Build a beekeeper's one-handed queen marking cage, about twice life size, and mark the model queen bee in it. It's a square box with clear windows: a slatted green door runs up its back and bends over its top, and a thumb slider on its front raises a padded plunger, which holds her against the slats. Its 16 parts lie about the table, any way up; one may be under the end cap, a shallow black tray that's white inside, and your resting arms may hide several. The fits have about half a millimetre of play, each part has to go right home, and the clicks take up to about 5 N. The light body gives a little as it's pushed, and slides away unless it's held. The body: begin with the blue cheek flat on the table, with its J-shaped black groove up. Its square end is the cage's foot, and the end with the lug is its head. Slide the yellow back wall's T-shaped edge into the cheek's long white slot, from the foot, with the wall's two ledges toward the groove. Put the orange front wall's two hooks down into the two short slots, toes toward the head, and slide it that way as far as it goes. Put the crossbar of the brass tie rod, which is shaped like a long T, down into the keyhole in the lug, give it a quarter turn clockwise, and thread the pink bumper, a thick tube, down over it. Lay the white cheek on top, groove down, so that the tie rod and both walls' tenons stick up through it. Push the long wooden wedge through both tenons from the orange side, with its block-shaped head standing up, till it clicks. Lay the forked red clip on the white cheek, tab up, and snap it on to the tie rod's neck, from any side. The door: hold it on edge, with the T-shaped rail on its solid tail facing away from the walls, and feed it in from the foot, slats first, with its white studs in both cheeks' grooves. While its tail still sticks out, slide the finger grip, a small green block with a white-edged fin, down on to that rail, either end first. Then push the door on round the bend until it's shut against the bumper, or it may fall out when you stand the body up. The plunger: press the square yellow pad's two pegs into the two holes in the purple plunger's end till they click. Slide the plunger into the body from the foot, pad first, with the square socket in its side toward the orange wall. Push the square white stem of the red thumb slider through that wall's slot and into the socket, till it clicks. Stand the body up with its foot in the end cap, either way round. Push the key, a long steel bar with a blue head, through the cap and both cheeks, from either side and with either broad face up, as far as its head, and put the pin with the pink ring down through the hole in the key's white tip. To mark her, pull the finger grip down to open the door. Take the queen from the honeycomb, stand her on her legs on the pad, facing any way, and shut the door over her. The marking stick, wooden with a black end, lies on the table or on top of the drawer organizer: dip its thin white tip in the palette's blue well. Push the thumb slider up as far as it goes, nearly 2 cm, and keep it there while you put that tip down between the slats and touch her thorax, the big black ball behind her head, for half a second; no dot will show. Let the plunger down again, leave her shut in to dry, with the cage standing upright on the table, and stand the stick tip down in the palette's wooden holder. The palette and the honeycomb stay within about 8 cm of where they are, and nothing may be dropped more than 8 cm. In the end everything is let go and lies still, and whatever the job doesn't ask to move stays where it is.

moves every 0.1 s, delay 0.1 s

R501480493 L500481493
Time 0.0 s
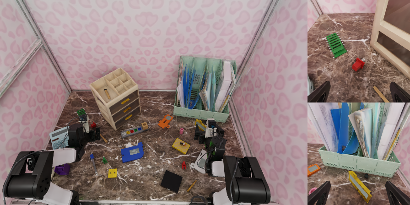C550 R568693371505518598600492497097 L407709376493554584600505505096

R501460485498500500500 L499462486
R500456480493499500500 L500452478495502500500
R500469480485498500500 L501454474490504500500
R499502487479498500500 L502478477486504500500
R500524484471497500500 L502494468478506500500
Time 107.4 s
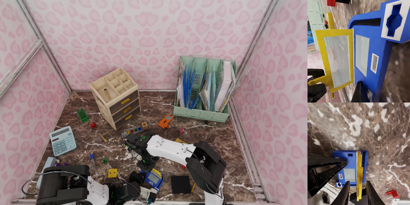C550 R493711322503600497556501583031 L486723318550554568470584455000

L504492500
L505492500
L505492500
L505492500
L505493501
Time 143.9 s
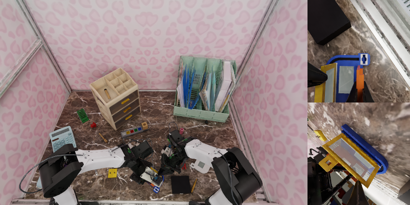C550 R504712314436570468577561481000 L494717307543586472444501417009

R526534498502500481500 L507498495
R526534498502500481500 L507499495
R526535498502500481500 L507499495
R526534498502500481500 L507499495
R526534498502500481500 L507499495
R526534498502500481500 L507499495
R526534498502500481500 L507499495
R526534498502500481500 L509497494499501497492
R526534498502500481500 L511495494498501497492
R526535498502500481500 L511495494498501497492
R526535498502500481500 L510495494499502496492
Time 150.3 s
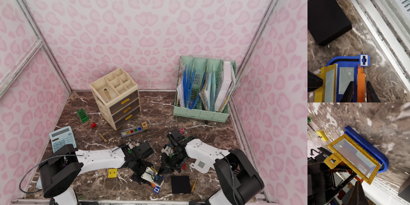C550 R504710315437571469577560481000 L494717306543586472446500416022

L493465505
L494470508500493494500
L495482509499488491500
L496492510497483489500
L499494512497480487500
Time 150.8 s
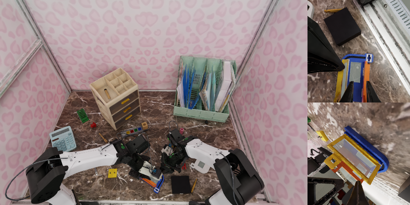C550 R504710315437571469577561481000 L493706310551583477453504412022

L505491515498479484500
L508487518499478483500
L509486520500477482500
L510485521501477481500
L509485522501476481500
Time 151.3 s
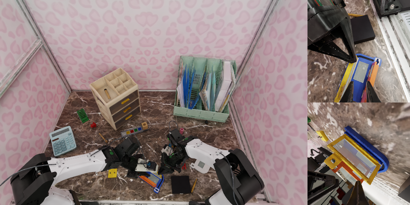C550 R504710315437571469577561481000 L493705314568573489478506403022

L509484523502476481500
R503486501 L509483525502476482500
R507471503 L508482526503477483500
R509466503 L507483523504480485500
R523479499500503493500 L505483523504479484500
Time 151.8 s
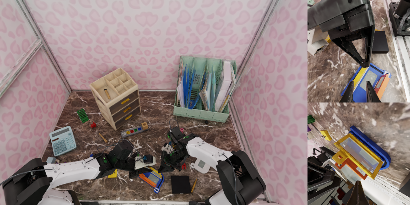C550 R504705316436571471577562482000 L495702318580559506505504400022

R537498491499506485500 L504482523504477483500
R548511488499510478523 L504481524503475482500
R553517488500511475523 L505478525504474481500
R556521487499512472516 L504477527504473480500
R557522488499513471500 L502479527503472480500
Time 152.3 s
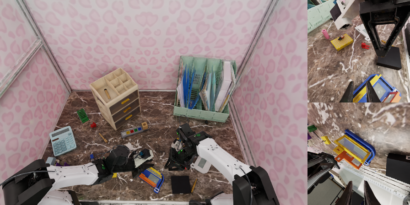C550 R515700317444580481582552477023 L496699324585546526529500404022

R558522489499514471500 L500482527502472480500
R559522489500514471500 L499482526502472480500
R559521489500514471500 L497481527502471480500
R559520489499514470500 L496480526502471480500
R559520489499514470500 L494480526502471479500
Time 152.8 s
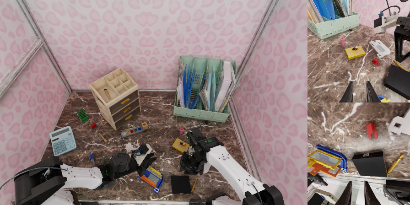C550 R534704315466594493589529464023 L499696330582531549554491416022

R559519489500514470500 L493480526502470479500
R545528488499510477500 L492479526502470479500
R531536489498506483500 L492476526502470479500
R518531492498503489500 L492474526503470478500
R512520497499502492500 L491475525502470478500
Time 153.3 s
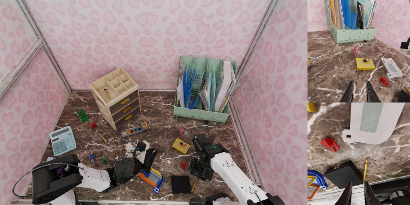C550 R548712311488599496588508453023 L500693337568518571573479435022

R508510501500502494500 L490480523502470479500
R508508499499502495500 L489481522501470479500
R508507497498502495500 L488483521501471480500
R508507495498501495500 L486485520500471480500
R507507495498501496500 L486487519500471481500
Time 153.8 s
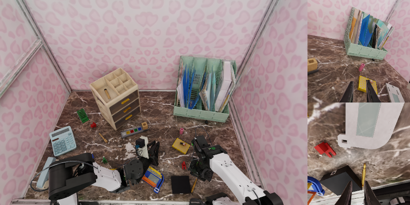C550 R549714312491600497588507452023 L502687344547505588582461459022

R505505496498501497500 L486490518499471482500
R503502498 L486492516499472483500
L486496513499474485500
L486501509498478489500
L487504507498481492500
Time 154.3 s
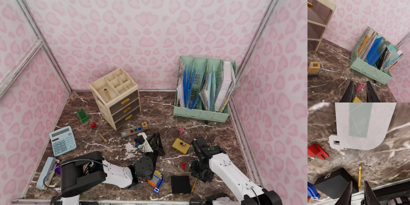C550 R550715311494600495587503451023 L502681351521498598579442482022

L487505506498483494500
L489506507498484495500
L490507507497484495500
L490508504497487497500
L491510501498490500500
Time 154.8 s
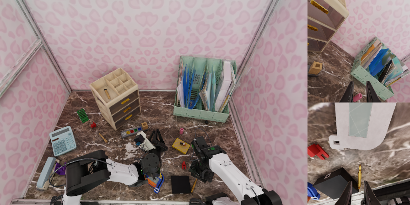C550 R550715311494600495587503451023 L501678354505498600573432495022

L491512499498493502500
L493511499498495503500
L494510499499495503500
L494509499499496503500
L495507499499496503500
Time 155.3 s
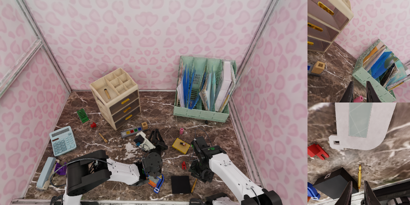C550 R550715311494600495587503451023 L500680355500500600573432500022

L496503499
L498502499
hold
hold
hold
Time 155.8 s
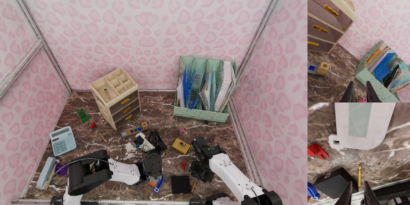C550 R550715311494600495587503451023 L498681355497500600574433503022

hold
hold
R500508499
R500515498499500499500
R499519498
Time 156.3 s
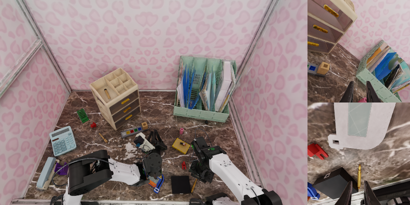C550 R550716311494600495587502451023 L498681355496500600574433503022

R499517501500501499500
R498514504
R498511505
R498511505
R499511504
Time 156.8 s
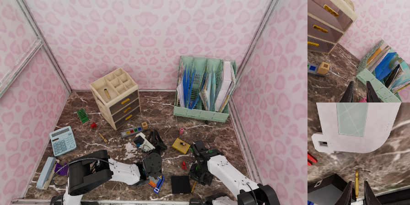C550 R550722309495600493587501450023 L498681355496500600575433503022

R499512503
R499511503
R499507503
R499504504
R499503504
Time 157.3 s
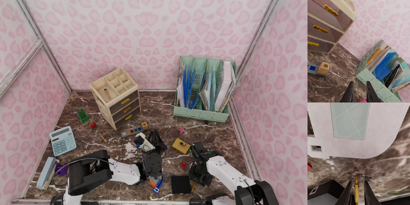C550 R550725309495600493587501450023 L498681355496500600575433503022

R499503503
R499503502
R500502501
hold
hold
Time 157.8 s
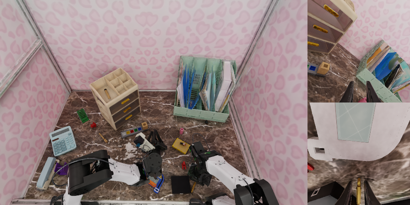C550 R550725310495600494587502450023 L498681355496500600575433503022

hold
R501500500500500499477
R501500500500500499477
R500500500500500499493
hold
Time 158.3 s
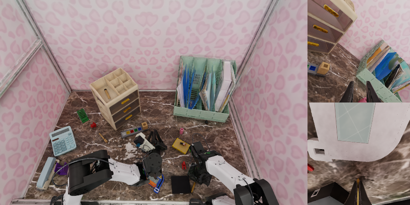C550 R550725310495600494587501450005 L498681355496500600575433503022

hold
hold
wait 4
L499500509500501500505
L499500516500501500505
L500501520
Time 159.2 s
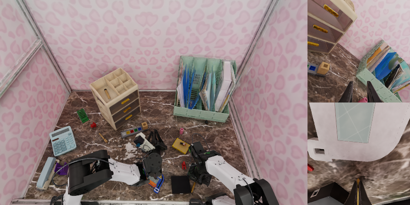C550 R550725310496600495587501450005 L498681355497500600575433503025

L500501521
L501501514
L502501511
L502500510
L501500512
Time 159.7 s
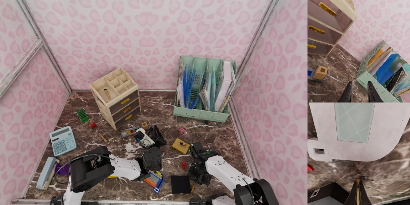C550 R550725310496600495587501450005 L498681361496500600575434503026

L500500512
L501500512
L501500510
L501500507
L501500505
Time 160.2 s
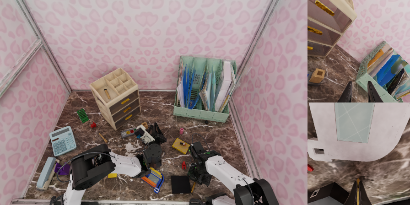C550 R550725310496600494587501450005 L498681365496500600575434503026

L501500503
L500500503
L500500503
L500500503
L500500503
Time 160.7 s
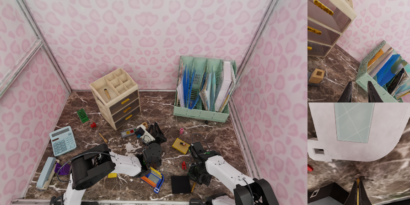C550 R550726310496600494587501450005 L498681365497500600575434502026

hold
hold
hold
R511483500
R523467500
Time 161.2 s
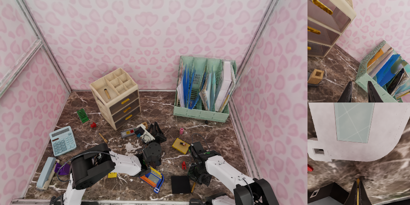C550 R550725310496600494587500450005 L498681366498500600575433502026

R518449508501503505496
R506439515502504509496
R488437517500505515496
R478438516498508520496
R472438517498510523496
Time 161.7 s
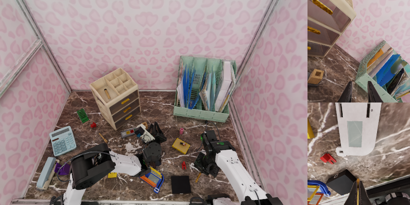C550 R554706318489599501581509443005 L498681366498500600575433502026

R469437518498513524496
R468436519498514524496
R467435520498515525496
R467436522498516525496
R466436522498516525496
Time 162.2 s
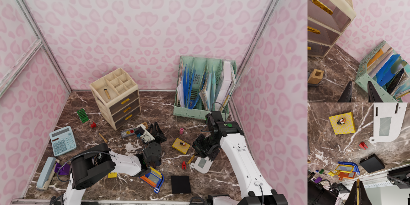C550 R544683329465593506567530432005 L498681366498500600575433502026

R465446525495516524496
R463454528492516522496
R462469530488515519496
R462478531486514516496
R469484525487512513496
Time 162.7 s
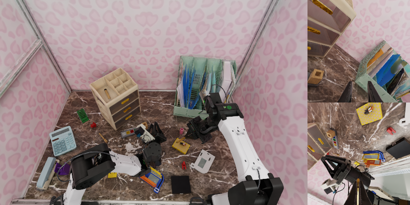C550 R533668342447584508545536418005 L498681366498500600575433502026

R470485526488512512496
R470484528488513512496
R472483526490511511496
R471484528489511512496
R469485530487512512496
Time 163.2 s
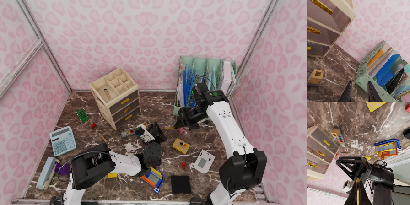C550 R523667353440580502529524407005 L498681366498500600575433502026

R472484527489510512496
R470486527488511512496
R470486527486511512496
R473485524489510511496
R474496522489509511496
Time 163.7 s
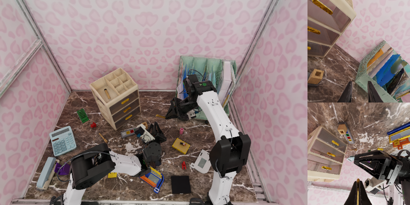C550 R513666366433574499514512402005 L498681366498500600575433502026

R477506518488509510496
R481518516492506509496
R486527513496504508496
R491530508499502507496
R493517507501501506496
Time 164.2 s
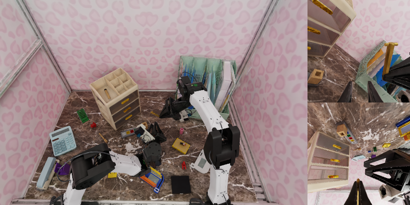C550 R507676371429571496504498400005 L498681366498500600575433502026

R493508508504500507496
R493506507505499507496
R495511503503499506496
R496508502503499505496
R495503503503499506496
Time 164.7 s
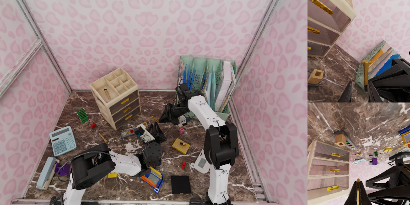C550 R507686371429570496503497400005 L498681366498500600575433502026

R495500504504499506496
R496499503503499505496
R496500502502499505496
R496500501502499505496
R496502501501499505496
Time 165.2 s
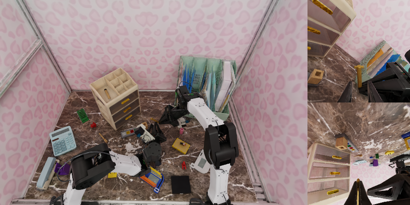C550 R506690372428570497503499400005 L498681366498500600575433502026

R497499501501499505496
R496495501501499505496
R496494501501499505496
R497495500501499505496
R497495499500499505496
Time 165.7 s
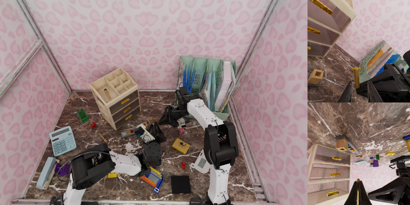C550 R506691372428569498503500400005 L498681366498500600575433502026

R497494499500499504496
R497493500500499504496
R499495501
R500496501
R500497502
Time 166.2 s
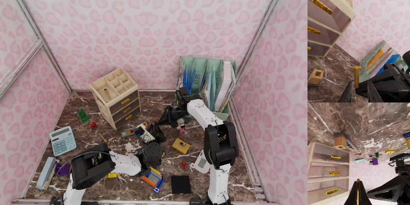C550 R505690372426567496504499400005 L498681366498500600575433502026

R500498501
R500498501
R501498502
R500498502
R500498502
hold
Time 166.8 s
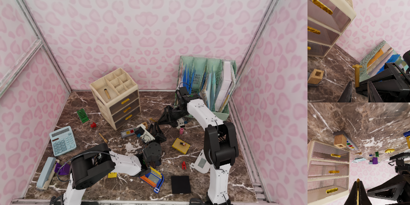C550 R505690372425566496504499400005 L498681366498500600575433502026

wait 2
L498499505
L496498510499499500500
L496497510
L499498510
L502498508
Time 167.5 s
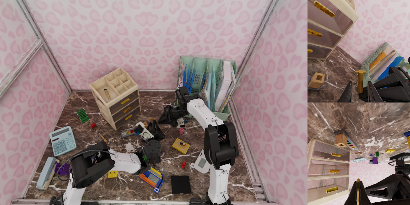C550 R505689372425566497504500400005 L496681369495501600575434504026

L503498508
L503499509
L503500509
L504501509
L504501507
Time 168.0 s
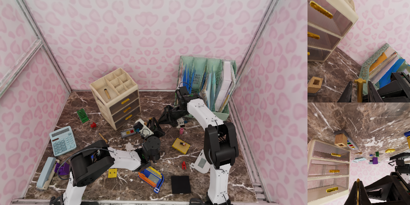C550 R505689372425566497504500400005 L496681372495501600575434505026

L504501504
L504501501
L504501500
L504501500
L503501500
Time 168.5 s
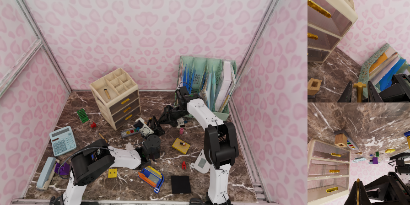C550 R505689372425566497504500400005 L496681373495501600575434504026

L503501500
L502500500
hold
hold
L500500499501500500474
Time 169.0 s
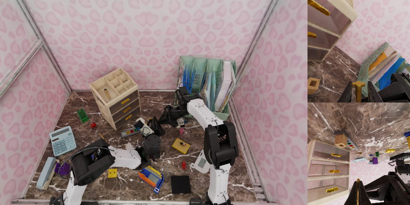C550 R505689372425566497504500400005 L497681374497501600575433504026

L500500499501500500474
L500499499501500500491
L501498499500501500493
L501498499500501500493
L501498499500501500493
L501498499
L501498499
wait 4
R500500499500500500514
R500500500500500500513
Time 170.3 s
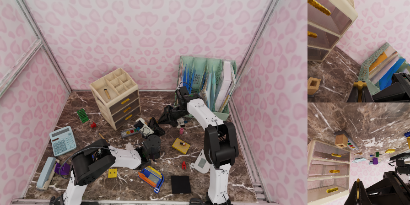C550 R505690372425566497504500400006 L497681374496501600575433504008

R500500499500500500510
L497498500
L496498500
L496498499
R509494500 L497498499
R517488501500501500500 L497498499
R522482501 L497498500
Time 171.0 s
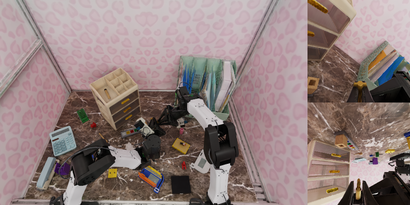C550 R506689372425567497504500400017 L498681374498502600575434502008

R525477502 L498499500
R516480499
R507486496
R501492494
R500493495
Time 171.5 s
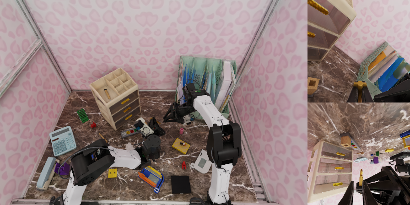C550 R513685374426567498502500400017 L497681374498501600575433503008

R499493497
R499493498
R499493499
R499494500
R500495500
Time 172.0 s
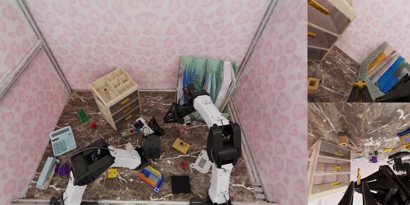C550 R512685373425567497504499400017 L497681374497501600575433503008

R500495500
R500496500
R500498500
hold
hold
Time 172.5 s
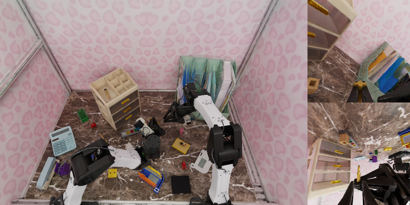C550 R512683373425566498504501400017 L497681374497501600575433503008

hold
R498502497506497497506 L498503498496504495493
R495502493513493494506 L496505497492507490493
R496503491519491492500 L496506495489511485493
R495506489522490490500 L497505497488513482493
R496510492524490489500 L497510497486514482493
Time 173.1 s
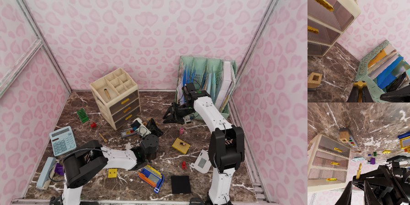C550 R511681370427569501510511401023 L495681372503508600569428503008

R498512496525490488500 L499515496485514482493
R498512499525490488500 L500516495484515482493
R498511500526490488500 L501516494484515481493
R498511500526490488500 L501514494484515481493
R498510500526490488500 L501512494484515480493
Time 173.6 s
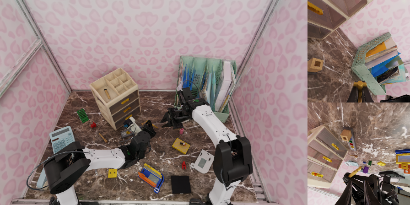C550 R509682365435575511526536410023 L492684370522522595554416507008

R498508501527491488500 L502510493484516480493
R498508501527491489500 L502509492484516480493
R498508502527491489500 L503508491485516480493
R497506503528491489500 L503508491485516480493
R497506504528491489500 L504507490485516480493
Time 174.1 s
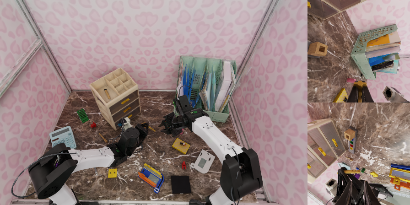C550 R507683360441577524542555428023 L489688368542532585538409516008

R497505504528491489500 L503505491485516480493
R497504504529491489500 L504503490485516479493
R497503504529492489500 L504502490486516479493
R496502504529492489500 L505501489486517479493
R496501505529492490500 L505497489487517478493
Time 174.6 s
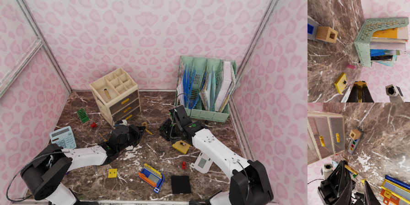C550 R505684355445574538558567454023 L486693366561538570523408530008

R497500506529492490500 L505494489488517477493
R497500505529492490500 L505494489488517477493
R496499505530492490500 L507494491492513483493
R495498504530492490500 L508495494495510488493
R495497504530493491500 L509497495497507493493
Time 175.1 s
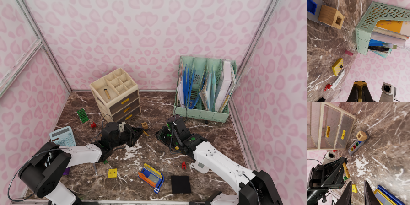C550 R503685352447567551571569483023 L485692363577533554509410542008

R496495504530493491500 L506499498498504495493
R496494504530493491500 L504500501499502496493
R496494504530493491500 L503501502499501497493
R495493503530493492500 L502500502
R495493502530493492500 L501499502
